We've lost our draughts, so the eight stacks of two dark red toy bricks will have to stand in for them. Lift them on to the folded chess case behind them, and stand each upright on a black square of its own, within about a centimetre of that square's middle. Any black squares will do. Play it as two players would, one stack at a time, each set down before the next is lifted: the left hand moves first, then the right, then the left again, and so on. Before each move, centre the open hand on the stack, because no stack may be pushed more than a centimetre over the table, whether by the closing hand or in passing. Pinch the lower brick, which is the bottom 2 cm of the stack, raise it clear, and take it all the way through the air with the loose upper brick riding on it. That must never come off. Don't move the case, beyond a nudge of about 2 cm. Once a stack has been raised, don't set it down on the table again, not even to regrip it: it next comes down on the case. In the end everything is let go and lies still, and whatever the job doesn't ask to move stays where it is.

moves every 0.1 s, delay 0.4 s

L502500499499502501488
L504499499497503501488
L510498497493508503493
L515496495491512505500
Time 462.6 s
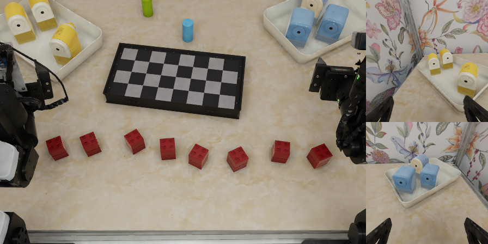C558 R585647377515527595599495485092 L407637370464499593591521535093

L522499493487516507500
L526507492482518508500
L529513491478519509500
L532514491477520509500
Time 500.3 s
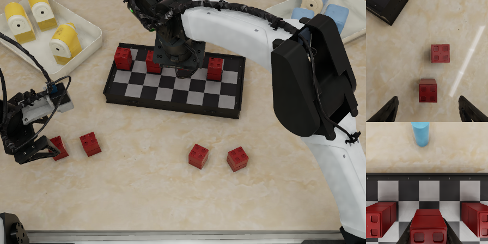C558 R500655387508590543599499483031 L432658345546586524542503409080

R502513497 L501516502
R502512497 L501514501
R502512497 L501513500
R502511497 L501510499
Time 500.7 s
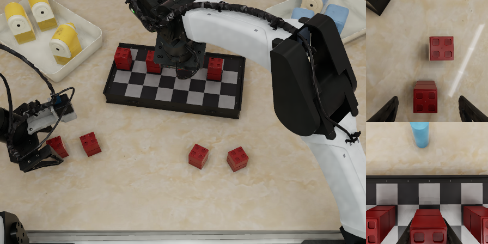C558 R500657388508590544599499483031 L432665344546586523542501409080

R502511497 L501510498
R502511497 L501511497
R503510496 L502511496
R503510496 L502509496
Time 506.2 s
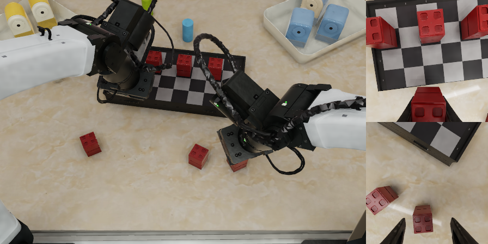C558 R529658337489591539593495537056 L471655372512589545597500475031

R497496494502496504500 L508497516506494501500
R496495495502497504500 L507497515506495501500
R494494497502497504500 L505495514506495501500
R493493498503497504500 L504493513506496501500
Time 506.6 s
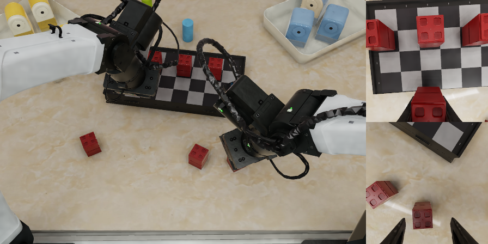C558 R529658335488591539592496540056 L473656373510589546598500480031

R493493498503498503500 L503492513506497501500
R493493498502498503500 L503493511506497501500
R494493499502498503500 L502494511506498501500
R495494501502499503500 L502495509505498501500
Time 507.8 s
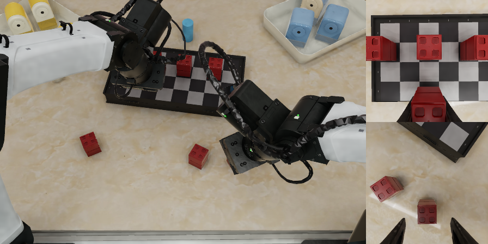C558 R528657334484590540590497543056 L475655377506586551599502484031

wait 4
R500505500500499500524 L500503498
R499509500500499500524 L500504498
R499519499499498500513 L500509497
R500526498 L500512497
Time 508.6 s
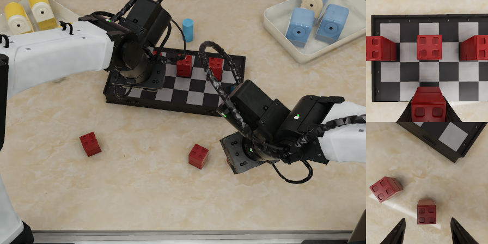C558 R528657334484590540591497542056 L475655377506586551599502484031

R500529498 L500514497
R499524499 L500514498
R497519500 L500512499
R496515500 L500511499
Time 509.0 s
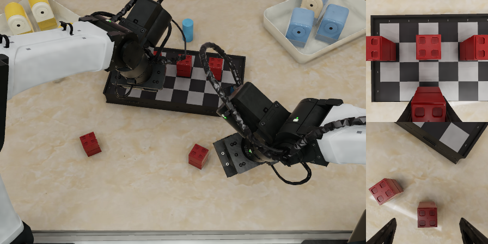C558 R528659334483590541591498542080 L475655377506586551599502484031

R497514500 L500510499
R499514499 L499510499
R500511498 L499509499
R500512497 L499509498
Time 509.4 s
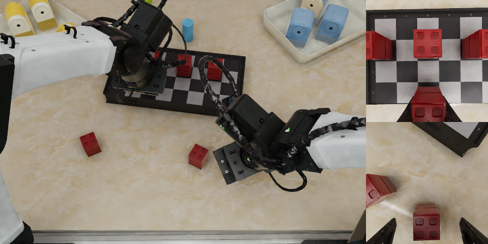C558 R528666334484590541591497542080 L475658377506586550599502484031

R500512497 L499509498
R501512497 L499509498
R502510496 L499508498
R501507497 L499507498
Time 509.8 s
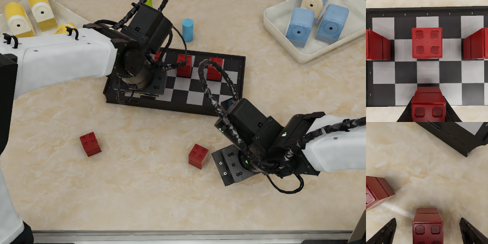C558 R528669335483589541591498542080 L475659377507586551599502484031

R501507497 L499506498
R502507496 L499506498
R502507496 L499505498
R502506496 L499503499
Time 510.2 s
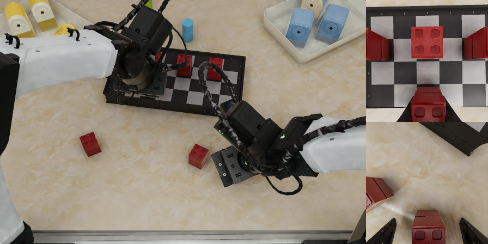C558 R528670335483589541591498542080 L475660377507586551599502484031

R501504497
R500502498
hold
hold
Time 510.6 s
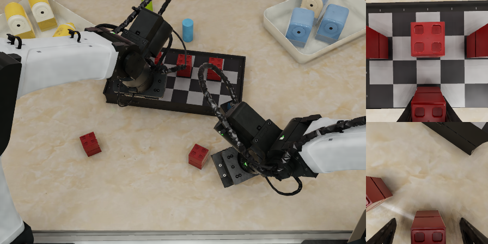C558 R528671334483590541591498542080 L475661376506586550599502484031

hold
hold
R500500500500500500460 L500500500501500499526
R500500500500500500460 L500500500501500499526
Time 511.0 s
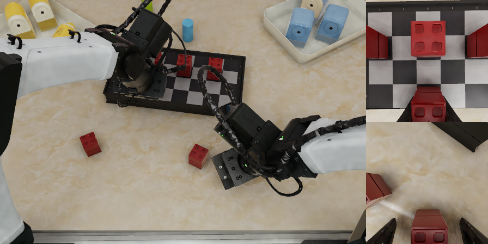C558 R528672334483590540590498544080 L475661377506586550599502484031

R500500500500500500465 L500500500501500500515
R500500500500500500485 L501497501
R500500500500500500493 L501497501
L501497501
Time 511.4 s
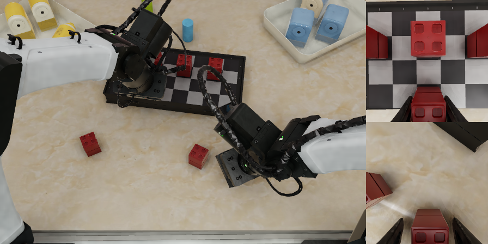C558 R528672334483590539590498544041 L474662376506586550599502484056

L501497501
L501497501
R500494500500500500506 L500491498
R500487500 L499486494
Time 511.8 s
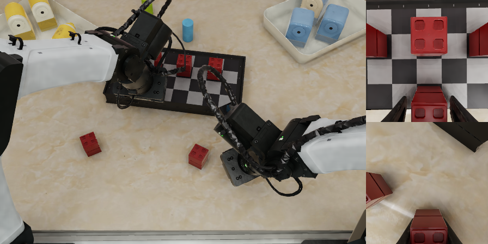C558 R528672334483590539590498544031 L475662376506586550599502484056

R500471502500501500500 L497470485
R498455504501502500500 L495456477
R492448519501509502500 L486450467500495500500
R490452530501516501500 L477453461499490500500
R493468535499521499500 L465475461498483501500
R498482537498525497500 L457496462496478503500
R504492526498520497500 L462511470495481504500
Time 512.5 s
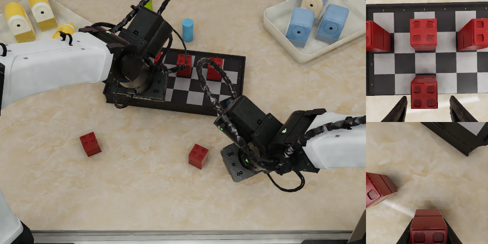C558 R527665335483590540590498544031 L475654372508585551599501483056

R503492528499521498500 L463517474495480504500
R501491532500522499500 L463516477497479502500
R499490530501520499500 L468511481499482501500
R498492531502520499500 L467511482500482501500
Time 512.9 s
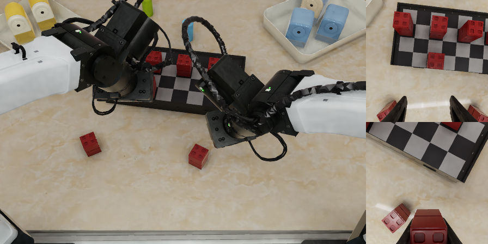C558 R521655346488590542596500527031 L466645360501585553600499499056

R500494528501519499500 L469511484500482501500
R499495530501519499500 L468513484500482501500
R503495523501515499500 L474508490500486501500
R504496519502513498500 L477506492501487501500
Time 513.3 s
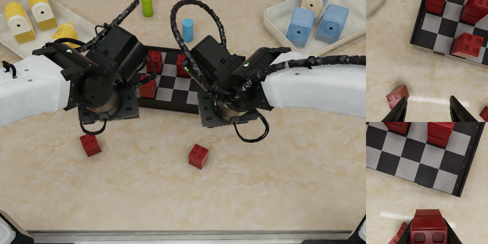C558 R519654353495591542599500512031 L458650353492586550599500515056

R505496516502512498500 L480505494501489501500
R503497517502511498500 L480506492501490502500
R504496516502511498500 L481505493500491502500
R505495514502510498500 L483504495501492502500
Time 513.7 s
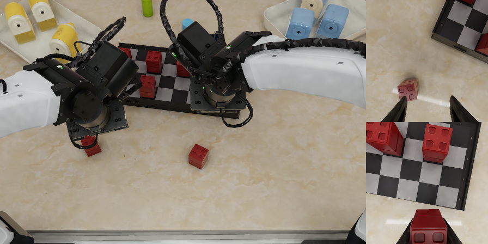C558 R516655360500591542600500500031 L452654348486587548596500527056

R505495512502508498500 L485502497501493501500
R505496511502508498500 L485503496500494502500
R505497512501508498500 L485503496500494502500
R505497513501508498500 L485503495500495502500
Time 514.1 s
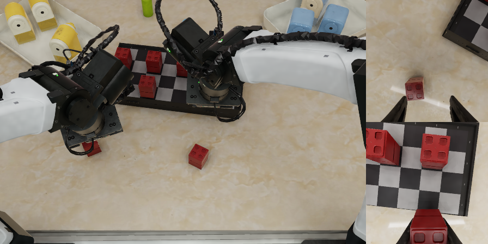C558 R515656363503591541600500494031 L448656346483587546594500535056

R506496511502507498500 L486503495500495502500
R507495508502506498500 L489501497501496502500
R507494506502505498500 L491500498501497502500
R506494506502504498500 L491500499500498502500
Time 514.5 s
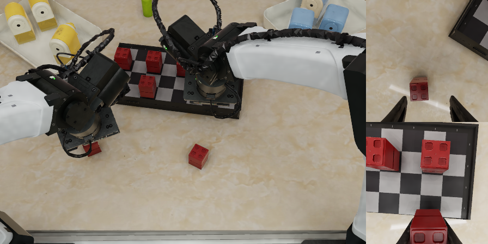C558 R514656365504591541599500490031 L446657345481587546592499539056

R506494506502504498500 L491499498
R506494506502504498500 L491499498500498502500
R505495505502503498500 L493500498
R504497503 L494501497
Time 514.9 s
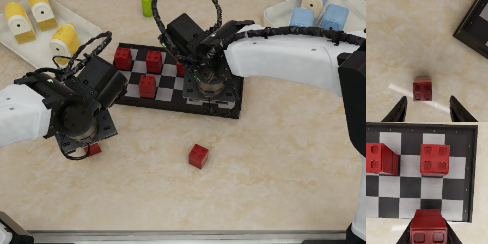C558 R514657366505591541599500488031 L445658344481587546591499541056

R503500501 L496501498
L497501498
L498501498
hold
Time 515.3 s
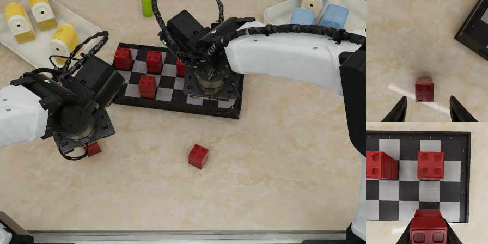C558 R515655367507590542599499485031 L444657344480586546591499542056

hold
hold
hold
R499502500 L500504500500500500524
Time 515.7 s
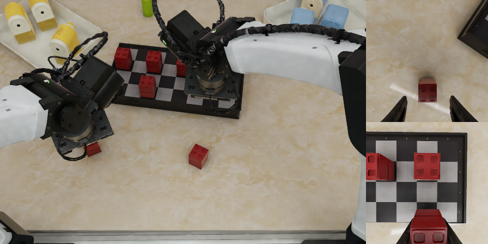C558 R516655367508590542599498484031 L443657343478586546591500542056

R499504500 L500509500500500500524
R499508500500501500500 L500517501500500500513
R499511499 L501522503
R499513499 L502523505
R499512499 L504521506
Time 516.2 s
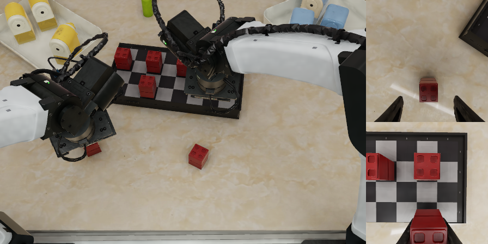C558 R516655367509590542599498484031 L443658343478587545591502542079

R500513498 L505516508
R500513497 L506512508
R501512497 L505511507
R501511497 L504511506
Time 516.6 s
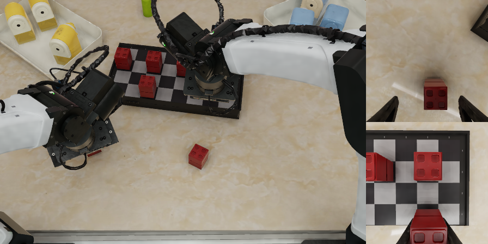C558 R516657368509590542599498484031 L441665341477587543590503543079

R501509497 L504508505
R501510497 L503508505
R501510497 L504509505
R502510496 L503509504
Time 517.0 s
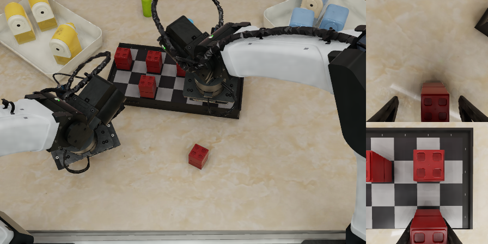C558 R515659368509590543599498483031 L442669342477587544590502543079

R502509496 L502507503
R502508496 L503503503
R501507497 L503502503
R501507496 L502502503
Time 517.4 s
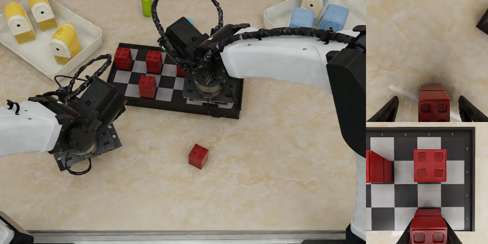C558 R515660368508590543599499483031 L442671342477587544590502543079

R501506497 L502502503
R500503498 L502502502
L501502501
hold
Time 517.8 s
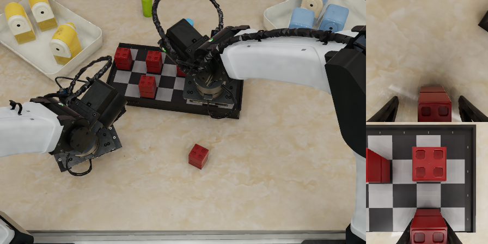C558 R516661367509590543599498483031 L442671343478587545590501543079

hold
hold
hold
hold
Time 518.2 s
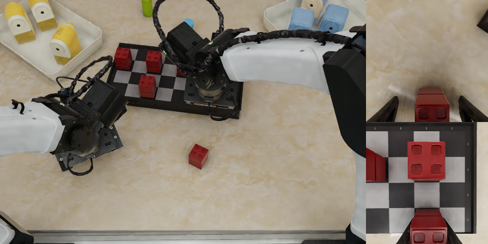C558 R516661367509590542599498483031 L443672343478586545590501543079

R500500499499500500526 L500500500500500501460
R501500499500500500526 L500500500500500501460
R500500499500500500515 L500500500500500501465
L501499500500500500486
L501499500500500500493
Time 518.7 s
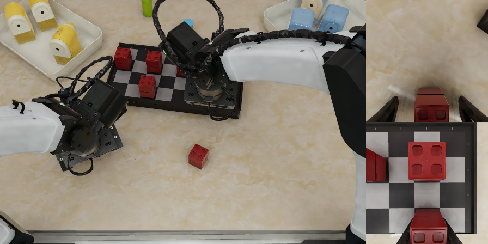C558 R516661367509590542599498483041 L443672343478586545590501543061

hold
hold
hold
R500495498 L500493500500500500506
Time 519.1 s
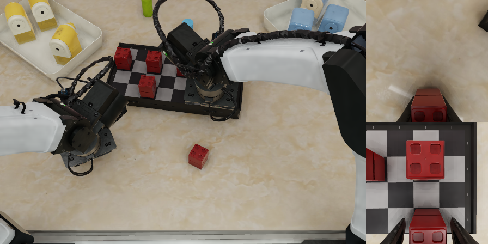C558 R516662367509590542599498483056 L442672343478586545590501543031

R499491496 L500487501
R499480489 L501471503
R497468483 L503456505501501499500
R494454477 L509451518502508499500
R493442474 L511456525500515500500
R492449468502505502500 L511471530498521502500
R493462461502510502500 L514483532497524502500
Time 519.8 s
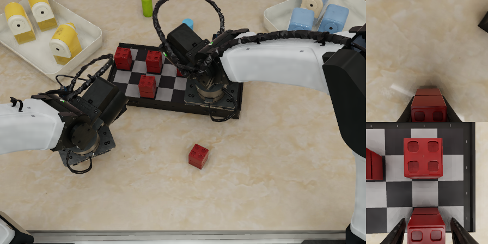C558 R516661365511591541598496482056 L443666344477586545590501543031

R498479469500510500500 L512494521496520502500
R500494469500513500500 L516497524497521501500
R499500470501517500500 L520494532499523499500
R497506469502519501500 L522494539500523498500
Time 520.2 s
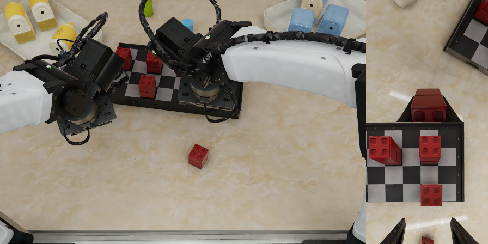C558 R513649358509590543598499482056 L446654353483585550594500533031

R496512469501517500500 L522494540502522497500
R499516474500516499500 L521496533503520497500
R505514483499513498500 L517496524503516497500
R506512486499510497500 L516496521503513496500
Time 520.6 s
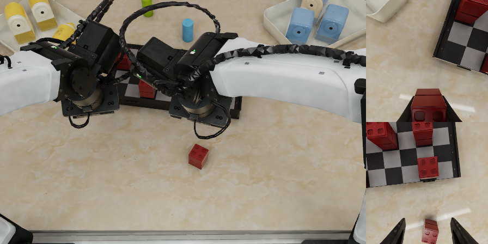C558 R510648346513590542595500469056 L449654363489587548599505512031

R506510487500508497500 L514495521503511496500
R505510486500507497500 L513495522503510496500
R505510486499505496500 L513495520503509496500
R505509488499505496500 L512495518503508496500
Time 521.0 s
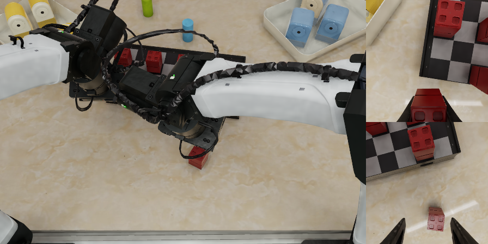C558 R507653340517590540590502457056 L453655370496587548600506497031

R506506491499503496500 L511495515503506495500
R506506491499503496500 L510495515503505495500
R507505491499502496500 L510496516503505496500
R507506490499502495500 L511496517503505496500
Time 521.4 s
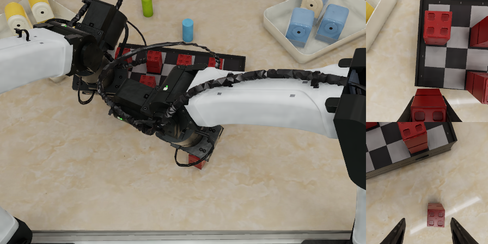C558 R506655337518590539588503452056 L455656374500588548599506490031

R507505491498501495500 L510495515503505496500
R507504493498501495500 L508494512503504495500
R508503495499500495500 L507494510503503495500
R508502495499500495500 L507493510504502495500
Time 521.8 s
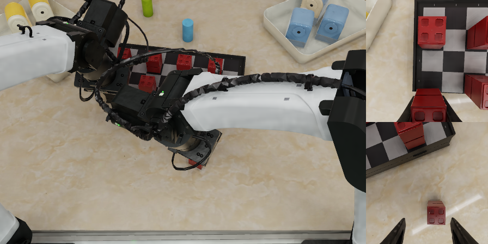C558 R506656335519590539586504450056 L456657376501588548599506487031

R507502496499500496500 L508493509504502496500
R507501495499500495500 L507494509503502496500
R507501496499499496500 L506495508503501496500
R505501497499499497500 L504495506502501497500
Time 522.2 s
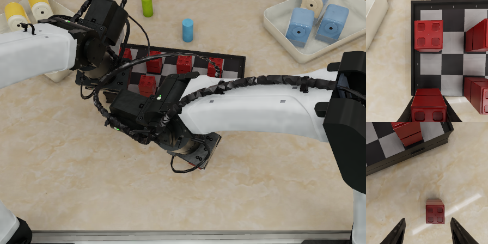C558 R506657334520590539586503449056 L456657377502588548599505485031

R503500499 L503498504
L501499501
hold
hold
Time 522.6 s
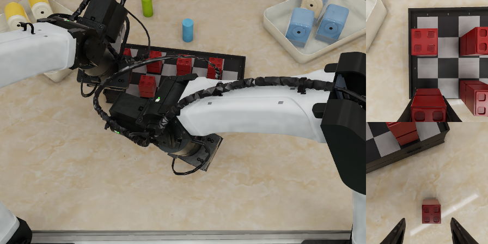C558 R507657333522590538586500449056 L458656379505587549599503484031

hold
hold
hold
R500504500500500500524 L498502500
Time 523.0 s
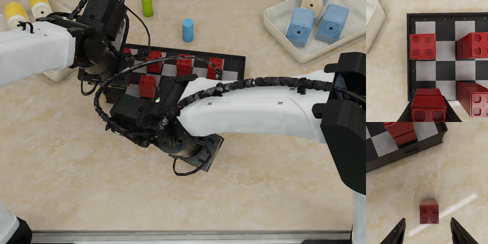C558 R508657333523590538586499449056 L458655379507586550599502484031

R500508500499500500524 L498504500
R500517500499499500513 L497508500
R498523501 L498511500
R496527501 L498513499
R494519502 L498513497
R492515503501500503500 L498513496
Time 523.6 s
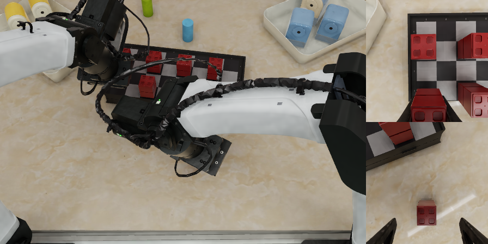C558 R509658333524590537586498449079 L458655380507586550599502484031

R492513504501500504500 L498512496
R493514503500500503500 L498512496
R494515502 L498512495
R494513503 L498512495
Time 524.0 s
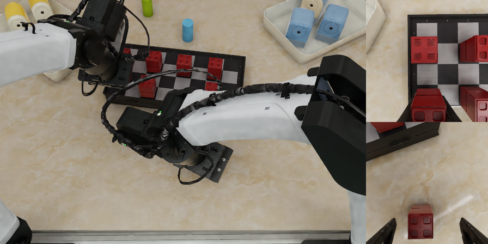C558 R510665332526589537586496449080 L458657381507586551599502484031

R494510502 L498510495
R495510502 L498510495
R495511502 L498511494
R496510502 L497511494
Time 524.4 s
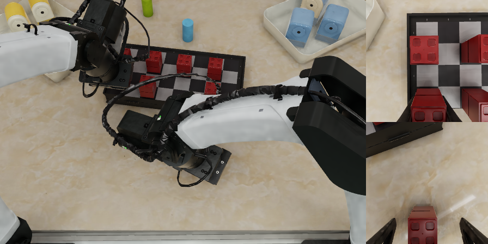C558 R509668332525589537586497449080 L458658381507585551599501484031

R496508501 L497510494
R495505501 L498509494
R495504502 L498508495
R496504502 L498508494
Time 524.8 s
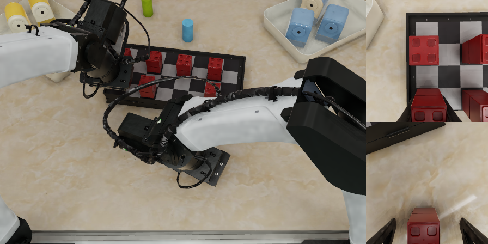C558 R509670333525589537586497449080 L458659381507585552599501484031

R496504502 L498508494
R496503501 L498507495
R497502500 L499503497
R498501499
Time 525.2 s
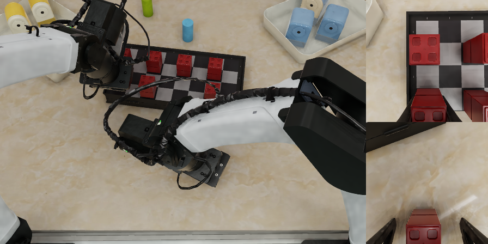C558 R509671333525590537586497450080 L458660381507585552599501484031

R498501499
hold
hold
hold
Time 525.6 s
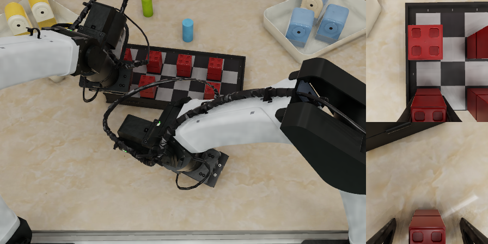C558 R508672333524590538586498450080 L457662380507586550599502484031

hold
hold
hold
R500499500500500500460 L500500500501500500526
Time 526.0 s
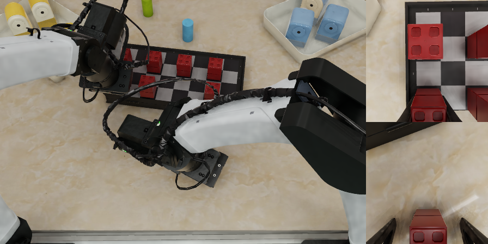C558 R508672333523590537586498450080 L457662380507586550599502484031

R500499500500500500460 L500500500501500500526
R500499500500500500465 L500499500501500500515
R500499500500500500485 L501497501
R500499500500500500493 L501497502
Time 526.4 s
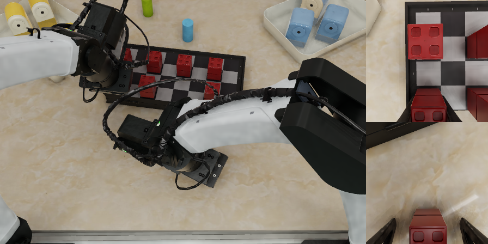C558 R508672333523590537586498450061 L457662380507586550599502484040

L501497502
L501497501
L500498501
R500493500500500500506 L500493498
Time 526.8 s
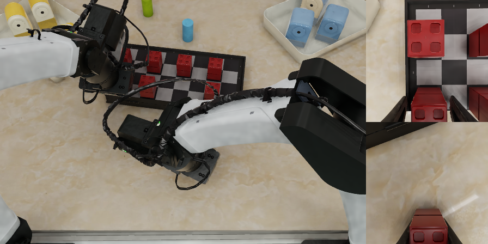C558 R508672333523590537586498450031 L457662379506587550599502484056

R500487500 L500488495
R499471502 L498476487
R498457504501499500500 L496465480
R495449519501494501500 L494456472
R493447532501489501500 L494453467
R494458543501487500500 L485462468496499502500
